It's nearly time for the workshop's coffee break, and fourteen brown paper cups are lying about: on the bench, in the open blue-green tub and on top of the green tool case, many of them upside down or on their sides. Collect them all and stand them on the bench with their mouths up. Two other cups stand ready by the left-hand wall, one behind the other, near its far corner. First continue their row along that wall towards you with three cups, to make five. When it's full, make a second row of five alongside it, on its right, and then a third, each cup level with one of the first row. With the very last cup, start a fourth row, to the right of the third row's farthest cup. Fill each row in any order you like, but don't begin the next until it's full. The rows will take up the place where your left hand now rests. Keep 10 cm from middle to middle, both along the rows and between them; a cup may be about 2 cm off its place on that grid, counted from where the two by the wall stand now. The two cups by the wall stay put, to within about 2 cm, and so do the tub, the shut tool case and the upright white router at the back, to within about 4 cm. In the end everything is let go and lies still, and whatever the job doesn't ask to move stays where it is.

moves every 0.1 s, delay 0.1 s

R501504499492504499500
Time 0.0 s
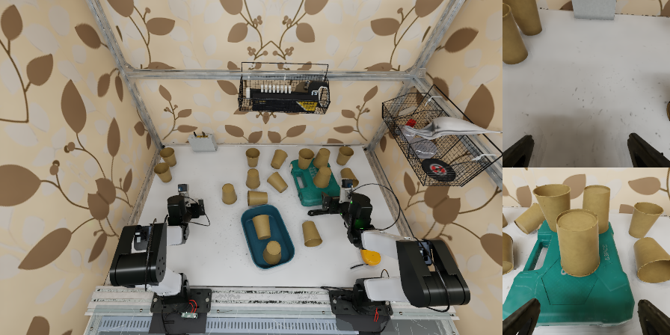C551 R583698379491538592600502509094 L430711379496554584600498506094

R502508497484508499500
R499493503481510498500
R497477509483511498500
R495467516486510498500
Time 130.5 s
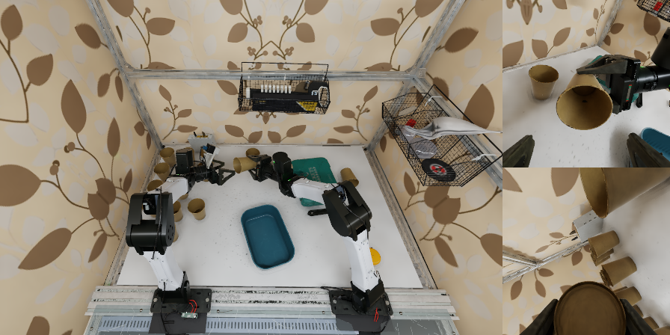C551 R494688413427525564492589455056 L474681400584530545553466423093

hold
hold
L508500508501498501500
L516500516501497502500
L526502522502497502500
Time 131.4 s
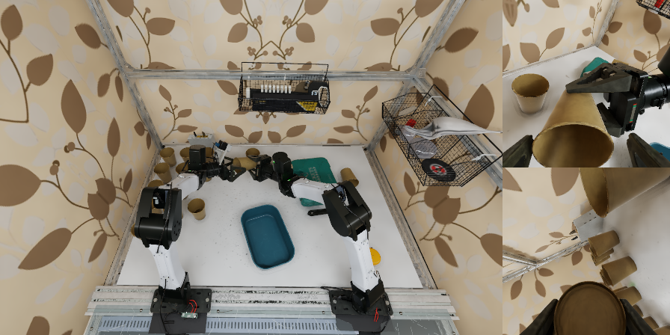C551 R494688413427525564492589455056 L486682404585531542552467421093

L507506513501496501485
L502504510501496501472
L500503509501497501480
L501502505501498500489
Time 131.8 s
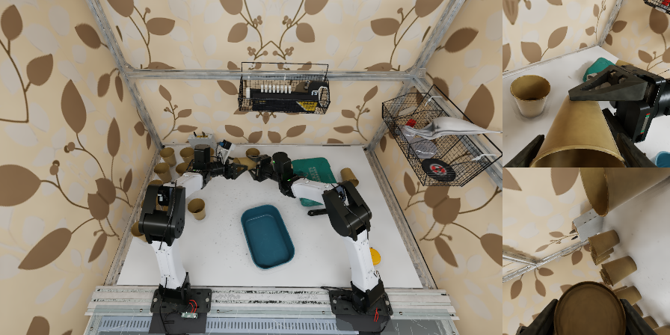C551 R494688413427525563492589455056 L488683407584532544554467422069

L502501504501499500493
L502502504501499500493
L502502504501499500493
R500500501500501499517 L502502504
R500501500500501499517 L502501503
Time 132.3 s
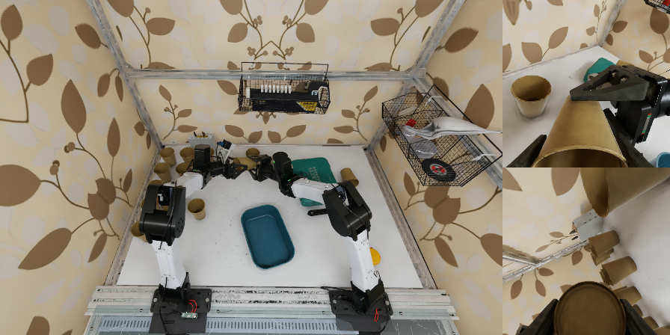C551 R494688413427525564492589456058 L488683407584532544554467422067

R499500499499500500513 L500501502
L497500502
L496500502
L497500501
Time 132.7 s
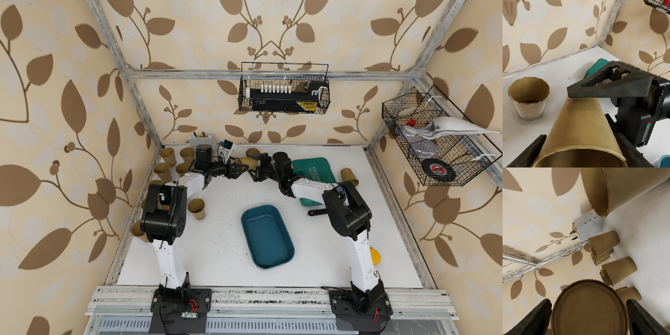C551 R494688413427525564492589456072 L490683408584531545554468422067

R507497497500500500522 L498500501
R514494496501501500522
R523493489501501499511 L482506503497493505490
R529485484503501498500 L465511506494487511490
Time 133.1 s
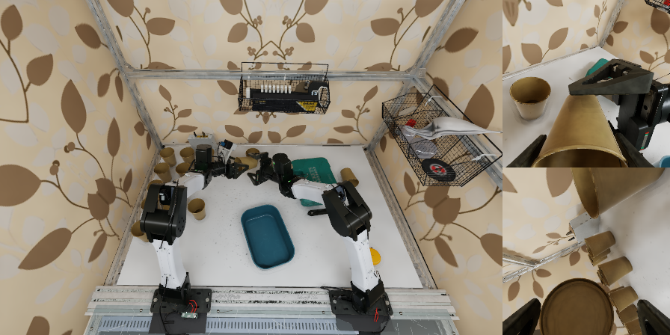C551 R495691411427528563493588453093 L489684408583532545554468422067

R537478483507501494500 L457513503491485515490
R542478484511501489500 L456509498490487516490
R548482484514501483500 L465502491489491516490
R553489484515500478500 L471499486489494516490
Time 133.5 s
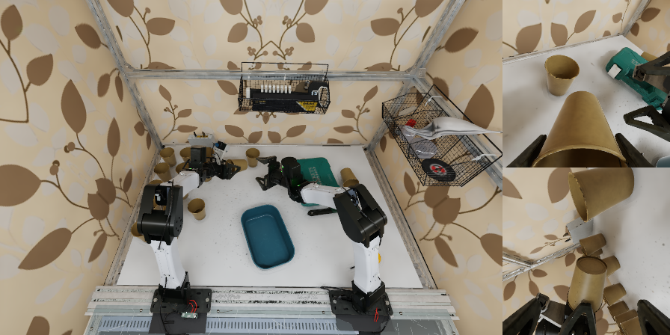C551 R505690405430531564499590456093 L478690410572546552568468434067

R558494484515500474492 L474500481488497517490
R563497485516500470492 L474502477486498517490
R567499485516500467487 L475503474484499518490
R569501485516499465491 L475503471483500518490
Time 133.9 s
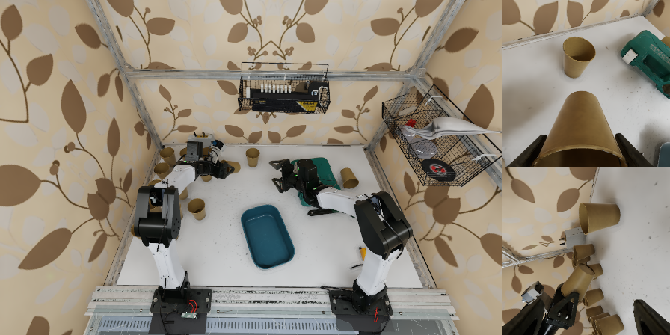C551 R521688399438537569519593468084 L471690408561562549575473440067

R573504486516499463495 L476502469482502518490
R576506487515499462500 L475503466482503518490
R578509487513499461500 L474504465481504519490
R578509488512498461500 L474509463479504519490
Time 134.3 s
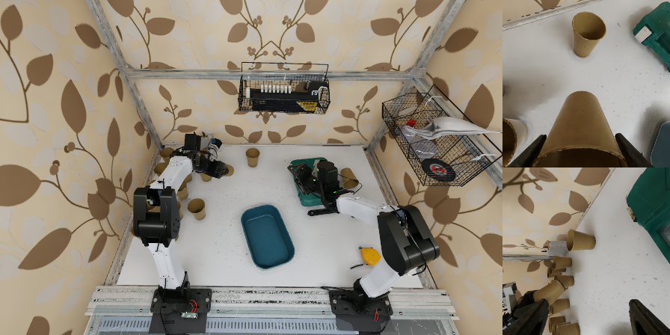C551 R543687396452545575548585481077 L465688404550576541579479443067

R577510489510497461500 L474512464478504519490
R576512489509497462500 L473515463476504519490
R573514490507497464500 L472516464477505519490
R571516490505496466500 L471514465477505519490
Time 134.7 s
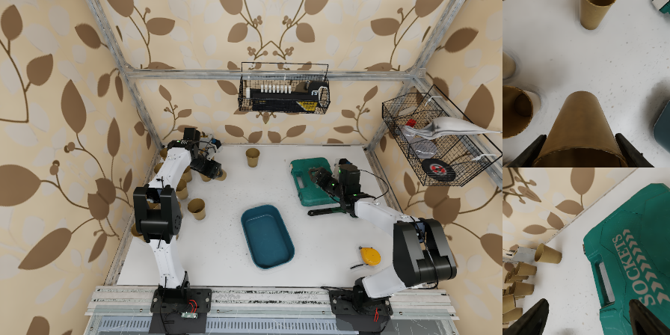C551 R568690393469550581575565488077 L458688400536589529581486443067

R567517493503496469500 L471512467479505519490
R564518494502495472500 L471510470480505519490
R558522495499494477500 L472510472482504518490
R553529496496493482500 L473509474483504517490
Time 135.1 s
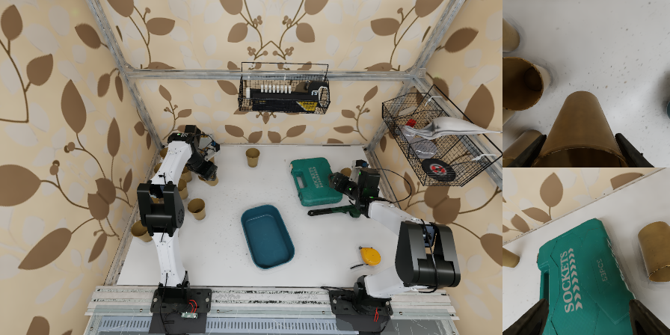C551 R588693393484554583589544489077 L452689396522596518581492441067

R545533498494492488500 L476510477484504515490
R539528502494491492500 L477510480485504514490
R536511512497491495500 L481511483488503511490
R535498519500492497500 L484511485490502509490
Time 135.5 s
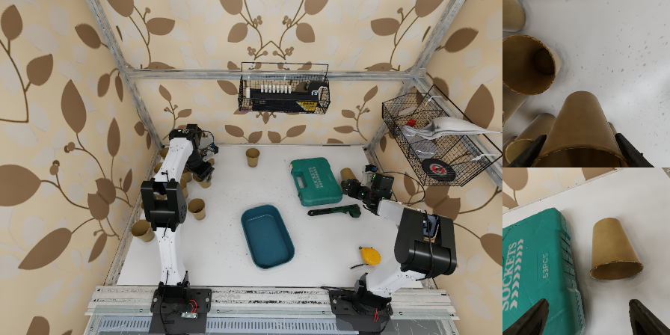C551 R607704392490562578595530489077 L445691396506599509579501439067

R526491523503495498500 L487511485492501506490
R517491523504497499500 L490512487493501504490
R505497516502497500500 L492514486492500502490
R500500512501497501500 L494515484491500501490
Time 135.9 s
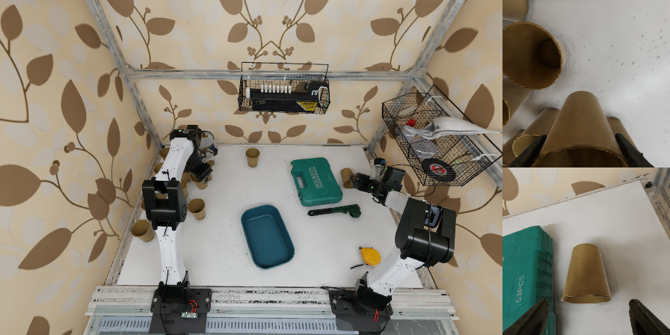C551 R617702399490559580596527492077 L443692396501600508579504439067

R498500507 L495514484491500501490
R498499504 L496512485492501501490
R498499503 L497511485492501501490
R498499502 L497510485492501501490
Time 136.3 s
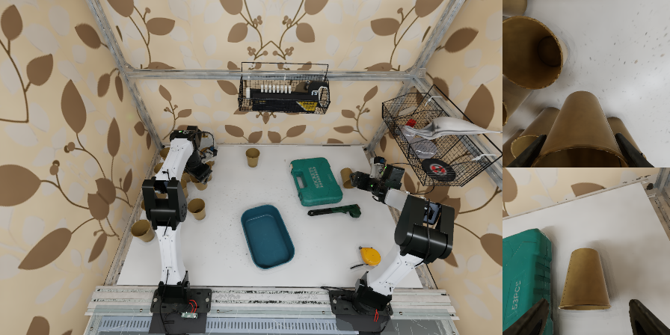C551 R618702401490559580596527492077 L442693395500600507579504439067

R498499503 L497510485492501501490
R498499502 L497509486493500500490
R498499502 L498506489494500500490
L498502493497500500490
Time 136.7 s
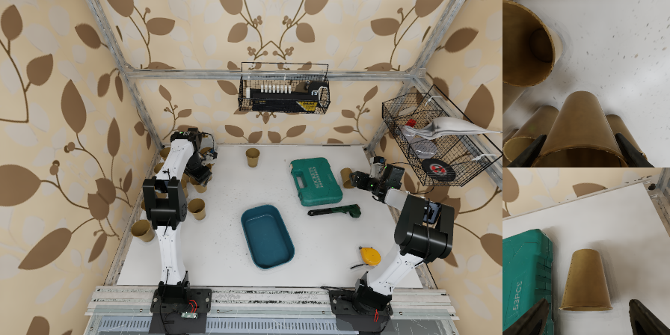C551 R617702401489559580596528493077 L441696393500600503579502438067

L500500497
L501498499
L501498499
L501498500
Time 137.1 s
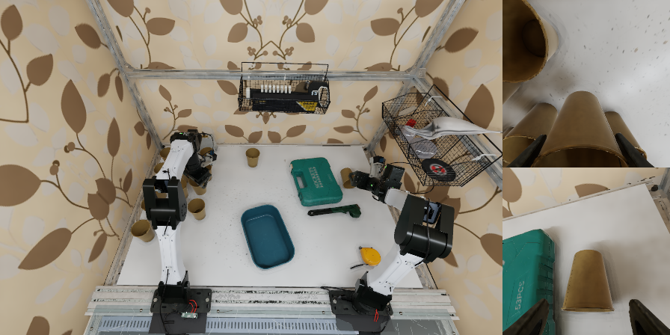C551 R617702402488558580596528494077 L441696392499600500579500438067

L501498500
L501497501
L501498501
L501497501
L501498501
L501498501
L500498501
L500498501
L500498501
L501498501
L500498501
L500498501
L500498501
R499507507502501499500 L502507506503500499490
R497515515504501498500 L504516511505500498490
R494524522504502498500 L504526510504500498490
R492527525505502498500 L505529509503500497490
R493524523504502499500 L504525507502500497490
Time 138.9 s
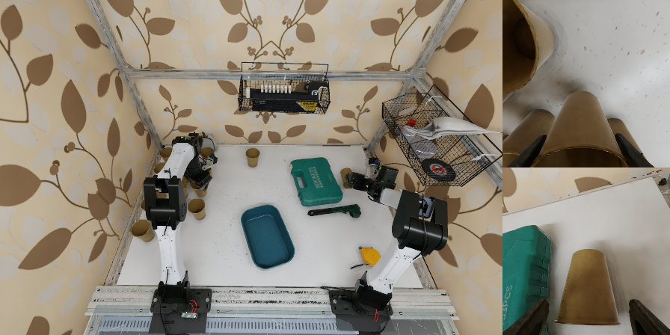C551 R615707404488558580596527495077 L441701392500600500579501438067

R496518520504502499500 L504521505502500497490
R499509516504502499500 L504515504501500498490
R500503512504502499500 L504512501
R501499508503502500481 L504506502500500498517
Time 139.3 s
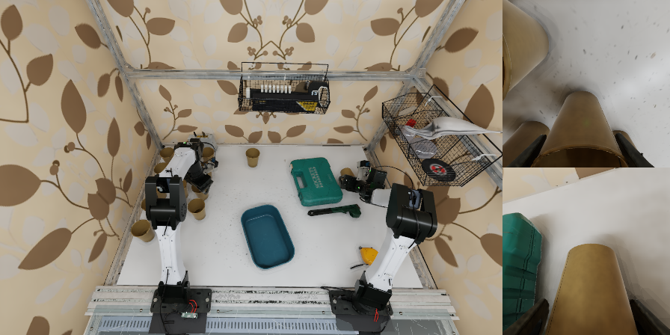C551 R612718410487559580596527496077 L441708392500600501579500438067

R500498505502502500481 L503505502499500498517
R500498503502502500490 L503505501499500498513
R501498503501502500493 L503505501
R501498502501502500493 L503505501
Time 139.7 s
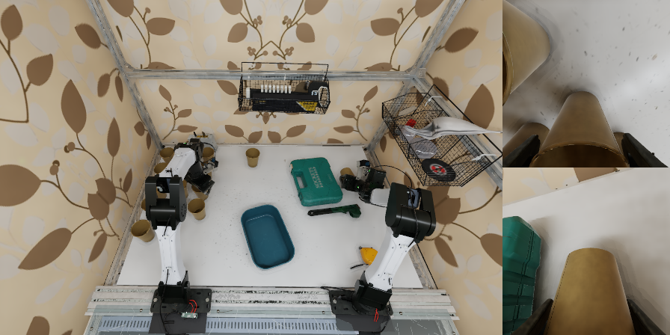C551 R612718411488558580596527496066 L441708392500600502579501438083

R501498502501502500493 L503505501
R500494497499501501490 L505496496496499499500
R499489493496500502490 L506486491493499499500
R500479492497500501490 L507474491494498498500
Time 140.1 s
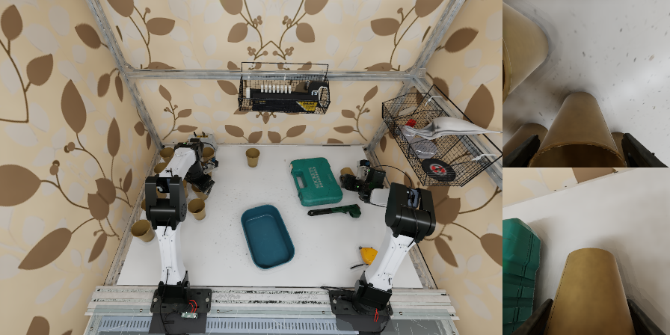C551 R612718411488558581596527495066 L442707392501600501579500438083

R502467493 L508467492495496497500
R499456494502499496490 L517466494498489491500
R496449497506498493490 L526465497501482485500
R483450496508494491490 L537469500502475477500
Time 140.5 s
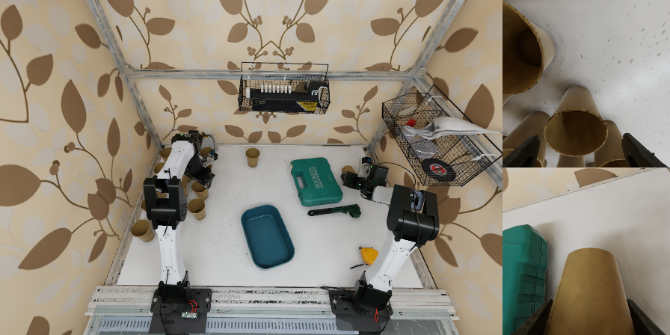C551 R612711410489559580596526494066 L444698393506600502582496443083

R471453496509490489490 L545466504504470472500
R455460492509484489490 L553461508505467467506
R446468488508480490490 L558460510505465463506
R438475486508476491490 L561465511502465459509
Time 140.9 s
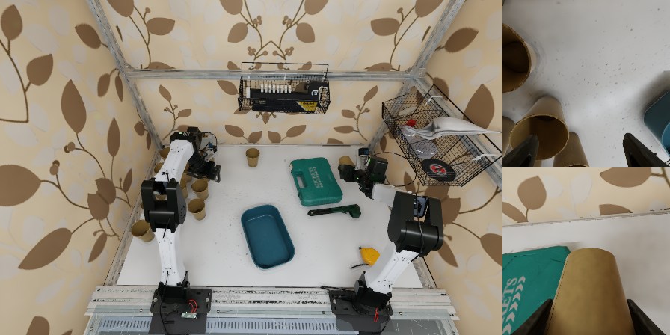C551 R603696411485551585598517507066 L456691393529595508591475467087

R432478485508472491490 L562468513500466456506
R424482483509469492490 L563469515498469455500
R419484480510467493490 L563467515497471454500
R417488477510466494490 L562467514496476455500
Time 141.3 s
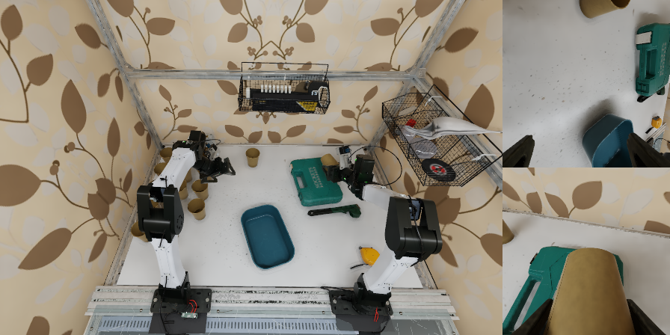C551 R581692409466547582594509534066 L472687393557580518581442500093

R417490476510465495490 L559467513495479456500
R420491476511466496490 L554470512494483460500
R422495477511467497490 L550474510493486463500
R427499479510469498490 L544480508494491470500
